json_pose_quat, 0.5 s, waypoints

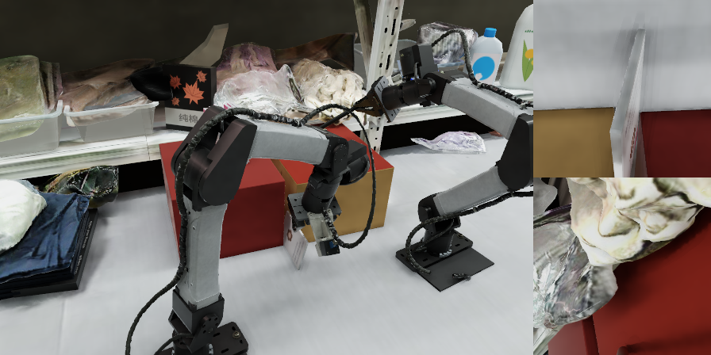R 295 -277 284, 85 28 -46, -31 -43 -85, 12. L 120 -7 113, 38 -4 -92, 19 98 4, 46. Camera -494 426 687, 75 -41 -52, -48 -88 0
{"right": {"position": [0.295, -0.277, 0.284], "rotation": [0.370, -0.762, 0.384, -0.368], "gripper": 0.012}, "left": {"position": [0.120, -0.007, 0.113], "rotation": [0.195, 0.095, 0.976, 0.001], "gripper": 0.046}}

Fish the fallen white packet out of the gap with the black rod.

{"right": {"position": [0.262, -0.301, 0.251], "rotation": [0.529, -0.668, 0.426, -0.304], "gripper": 0.000}, "left": {"position": [0.126, -0.005, 0.087], "rotation": [0.181, 0.102, 0.978, 0.017], "gripper": 0.045}}
